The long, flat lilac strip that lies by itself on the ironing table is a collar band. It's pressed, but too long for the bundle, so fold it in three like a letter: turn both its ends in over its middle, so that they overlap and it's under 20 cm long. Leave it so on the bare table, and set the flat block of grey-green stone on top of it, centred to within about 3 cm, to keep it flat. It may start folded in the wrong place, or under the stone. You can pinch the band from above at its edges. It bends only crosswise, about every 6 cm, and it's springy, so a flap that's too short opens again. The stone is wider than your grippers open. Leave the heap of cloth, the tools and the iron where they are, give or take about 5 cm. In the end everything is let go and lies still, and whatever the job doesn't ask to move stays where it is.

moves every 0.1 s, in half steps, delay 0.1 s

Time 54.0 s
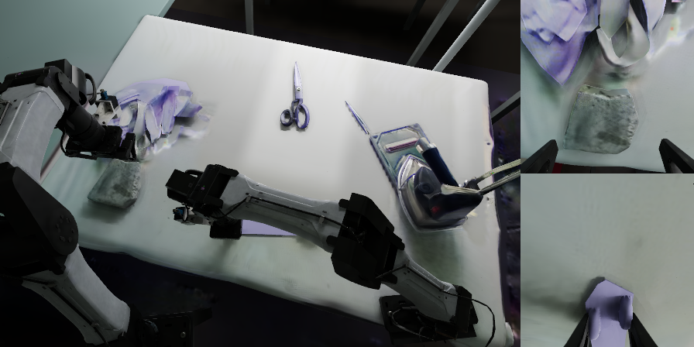C567 R482675288502600500504500600036 L410656327502600498600498493094

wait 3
R502488500
R502474500
R502460500
R502444500
R504434500500500506490
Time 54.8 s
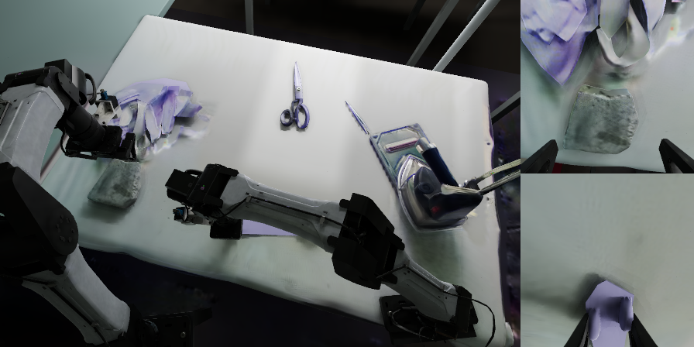C567 R482673287502600500504500600036 L410656327502600498600498493094

R508434500499500512490
R514430499501500520490
R510416503502500532490
R498412506504498544490
R489418513503498550490
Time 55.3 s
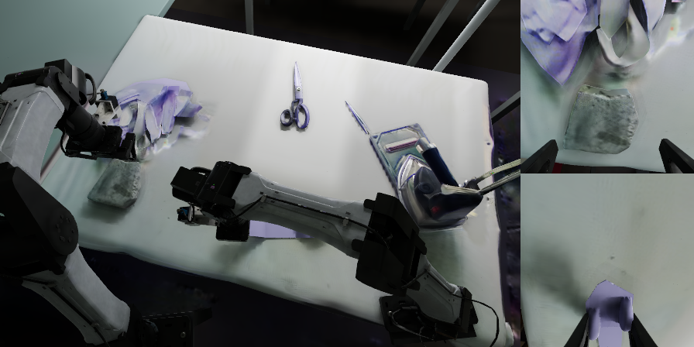C567 R488665285497600500504500600036 L410656327502600498600498493094

R487430517503498554490
R483438517503498558490
R481442513505496562490
R477440513507496568490
R473438515508496573490
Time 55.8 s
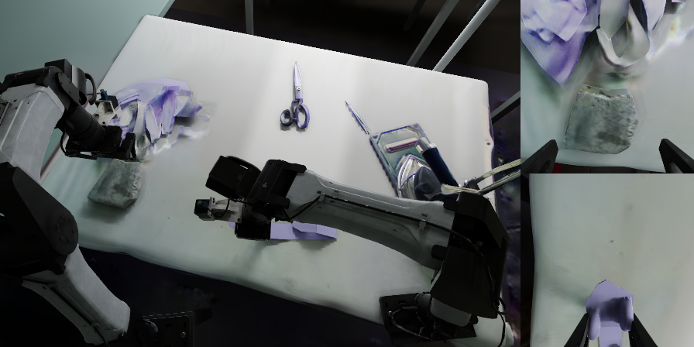C567 R493659284471596500506502600036 L410656327502600498600498493094

R471436519508496575490
R467434520510496577490
R467434520510494579490
R467434518512494579490
R467430518512494581490
